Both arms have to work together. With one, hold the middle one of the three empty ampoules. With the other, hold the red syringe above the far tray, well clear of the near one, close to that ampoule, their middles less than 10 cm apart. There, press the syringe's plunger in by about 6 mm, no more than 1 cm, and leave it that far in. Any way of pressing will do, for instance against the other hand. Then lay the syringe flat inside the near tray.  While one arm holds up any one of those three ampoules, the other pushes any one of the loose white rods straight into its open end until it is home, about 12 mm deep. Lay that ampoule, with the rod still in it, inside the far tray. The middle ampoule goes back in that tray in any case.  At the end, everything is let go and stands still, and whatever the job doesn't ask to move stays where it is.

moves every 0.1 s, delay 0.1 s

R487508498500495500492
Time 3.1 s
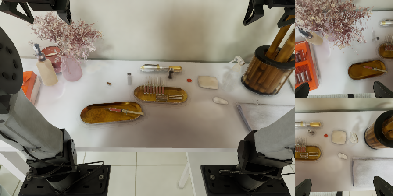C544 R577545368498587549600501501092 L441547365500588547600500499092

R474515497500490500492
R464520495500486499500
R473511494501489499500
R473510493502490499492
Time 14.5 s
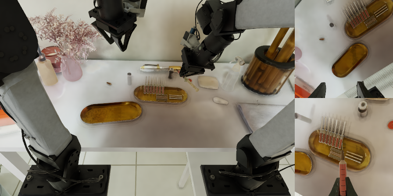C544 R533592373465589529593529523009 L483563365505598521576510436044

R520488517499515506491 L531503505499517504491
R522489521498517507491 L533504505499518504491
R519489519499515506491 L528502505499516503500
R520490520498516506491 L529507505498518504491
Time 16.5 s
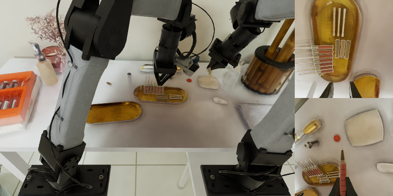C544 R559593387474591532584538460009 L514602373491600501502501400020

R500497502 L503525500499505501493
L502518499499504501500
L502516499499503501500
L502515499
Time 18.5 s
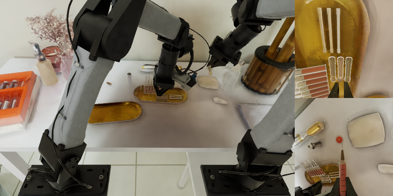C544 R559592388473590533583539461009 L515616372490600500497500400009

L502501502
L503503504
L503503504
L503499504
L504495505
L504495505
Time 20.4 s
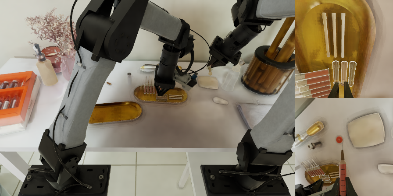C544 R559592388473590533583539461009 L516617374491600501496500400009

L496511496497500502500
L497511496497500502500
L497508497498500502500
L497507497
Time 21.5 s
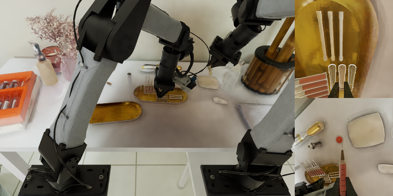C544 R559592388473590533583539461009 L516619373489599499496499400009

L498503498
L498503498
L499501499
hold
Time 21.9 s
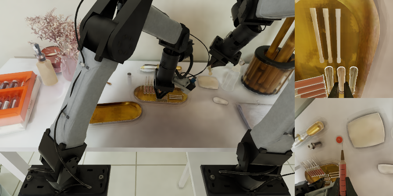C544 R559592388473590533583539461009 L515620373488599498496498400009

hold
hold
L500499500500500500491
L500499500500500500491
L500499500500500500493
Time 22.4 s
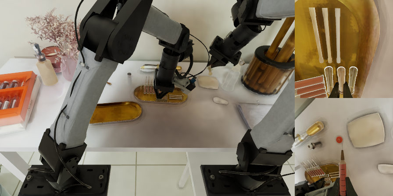C544 R559592388473590533583539461009 L515620373488599498496498400008

L500499500500500500493
L500499500500500500493
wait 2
L501494501501500499493
L502490502502500498493
L503483504504500497493
L504476505505500495493
L505468506507500494493
L506460507508500492493
L507453505515500493493
L507451502521501494493
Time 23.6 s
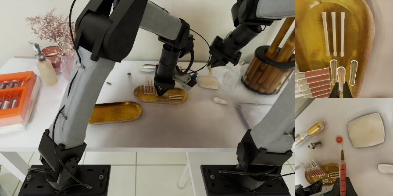C544 R559592388473590533583539461009 L516616374492600502496502400007

L507460499526501495493
L506470497527500496493
L502480496526499497493
L500484496526498498493
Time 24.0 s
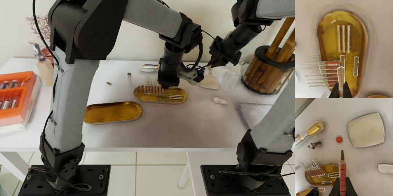C544 R559592388473590533583539461009 L520607373499596527492527404007

L501483495526497498493
L502481495527497498493
R485500499500499500491 L501481497525497497493
R470501497500497500491 L499481498523496497493
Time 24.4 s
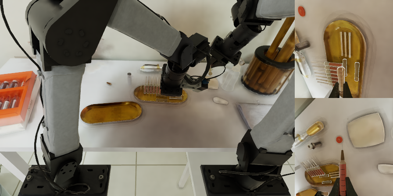C544 R559592388473591533583539461009 L523607370502586551490551414007

R458501496500496500491 L499482499521496497493
R453501493500495501491 L501481498522497497493
R456502490500496501491 L501481497522497497493
R466502490499497501491 L499482498519497497493
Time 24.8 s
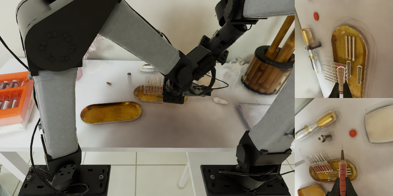C544 R546591388471590532586539467009 L525606368504573568490568427007

R471503487499496500491 L499481498519497497493
R476503487499496500491 L500481499520497497493
R477503487499495500491 L500481497519498497493
R485503489499497500491 L497483499514498499493
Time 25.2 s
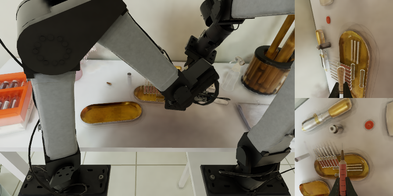C544 R537591386469590530588539473009 L527605367507560580493580441007

R487503490499497500491 L495485501508497500493
R488503490500497500491 L496486503505497499493
R487503490500496500491 L498486502504498498493
R488503490499497500491 L499487502503499498493
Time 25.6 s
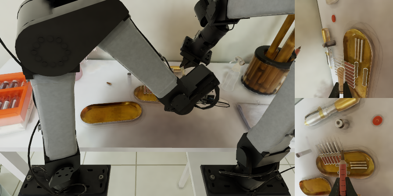C544 R533591384468590529589539476009 L526604367505554584492584446007

R489503490499497500491 L500488501503499497493
R489503490499497500491 L500489501503499497493
R489503490499497500491 L500491501502499498493
R491503491 L500496500
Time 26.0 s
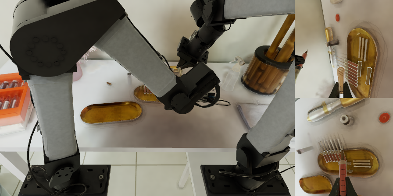C544 R530591383467590528589540479009 L526602367505552585493585448007

R494503492
R496503493
R497503493
R497503493
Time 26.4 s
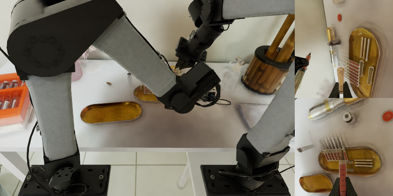C544 R529591383466590527590540480009 L526601367505551586493586449007

R498503494
R499501496
R500499498
R500498499
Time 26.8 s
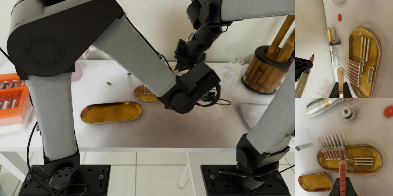C544 R528593381467591526590539479009 L526601367505551586493586449008

R500498500
hold
hold
hold
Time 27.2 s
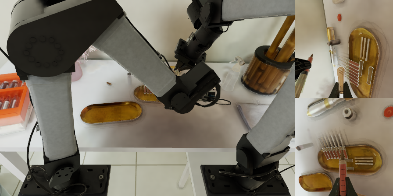C544 R528592381466590526590539480009 L526601367505551586494586449008

R501499498
R503498496
R502497495
R502498494
R501499493
R500499492
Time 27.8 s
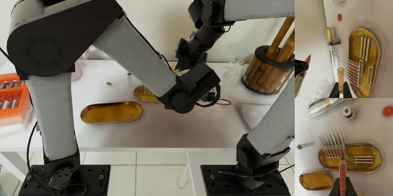C544 R528591380466590527590540480009 L526601367505552586494586449008

R500499492
R500499491
R501500493
R500501494
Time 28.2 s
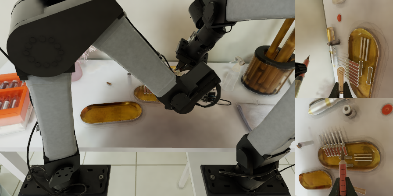C544 R529590378467590528590539480009 L526601367505552586493586449008

R500501495
R500501496
R499501496
R499501496
R499501497
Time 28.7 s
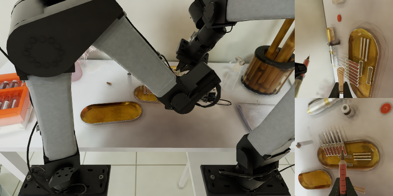C544 R529590378467590528590539480009 L526601367505552586493586449008

R499500498
hold
hold
hold
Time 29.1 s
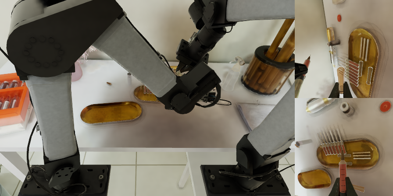C544 R529591377467591527590538480009 L526601367505552586493586449008

hold
R499499498
R499499497
R499499498
R499499498
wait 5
R501499504502501501491
R502498508503501501491
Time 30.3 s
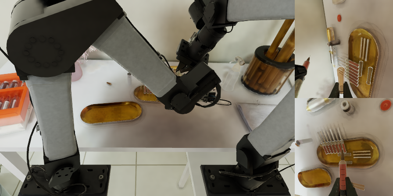C544 R529590376467590527590539480009 L526601367505552586493586449008

R506497512504503501491 L492493490498499499493
R510496516505504501491 L483487479497497499493
R513496517505505501491 L480480473497496497493
R517494514505499500491 L477476477496495495493
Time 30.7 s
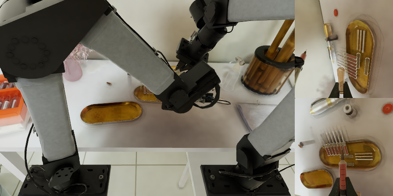C544 R529589378466589530589541480009 L522599363503555584491583446008

R517492510506492499491 L471476483495493496493
R516490508507487498491 L471475489495492495493
R515487506509484498491 L475471496495492494493
R514484507510482498491 L478468502495493493493
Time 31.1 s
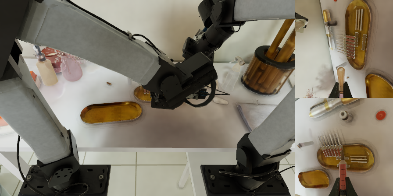C544 R533589379464588529590542485009 L512591356497560580493580440008

R513482509511481498491 L477469507494493493493
R510482508511481498491 L474472506494493494493
R507482508512480498491 L472475505493494496493
R506483506512481499491 L471477503493495496493
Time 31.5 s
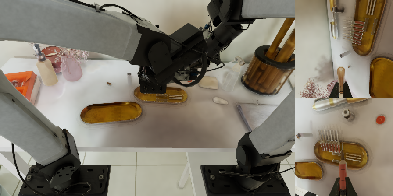C544 R537587377460588526591541502009 L502580358493565576501576435008

R504484506513481499491 L469481502494497497493
R503485506513480499491 L467484501496499498493
R502487505512481498491 L466488500496500499493
R502489504511481498491 L463492498496501501493
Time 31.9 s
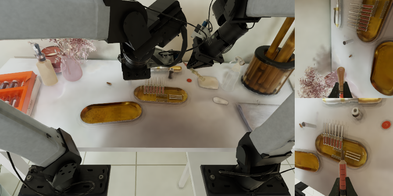C544 R537586376455586524589540521009 L491572358491568573510573433008

R501488504512481499491 L461497496495502502493
R501488504512482499491 L461501495495503503493
R500489503512481499491 L461505494494504504493
R499490501511481499491 L461508493493504505493
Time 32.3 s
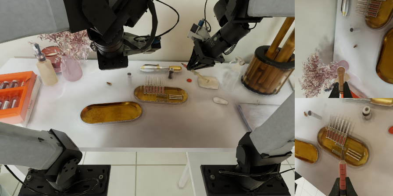C544 R537585373452585521584538539009 L477565359490568573515573434008

R499491500511482499491 L463509493492505505493
R498492500512482499491 L464509494492505504493
R497493500511482499491 L465509494491506504493
R495496497510481499491 L467509494491507503493
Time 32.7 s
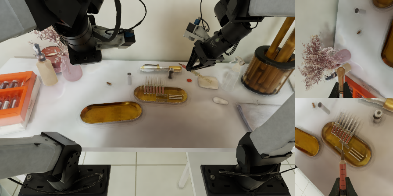C544 R535584371449584518576534556009 L461562357486569571517572433008

R493498497509481499491 L469507495492508503493
R492499497509481499491 L470504496493509501493
R490500495508481499491 L472501497494510501493
R483502493508481498491 L473496499496510500493
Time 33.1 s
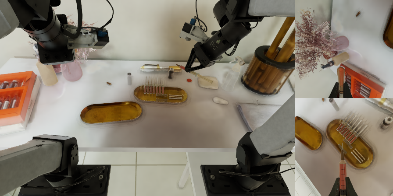C544 R534584369447583515565529570009 L445563355482573566519568429008

R477505491508481498491 L474493501497511499493
R475507490507481498491 L474494502497511499493
R471509492507483499491 L488498505498512499493
R466511494507484498491 L501503506498512499493
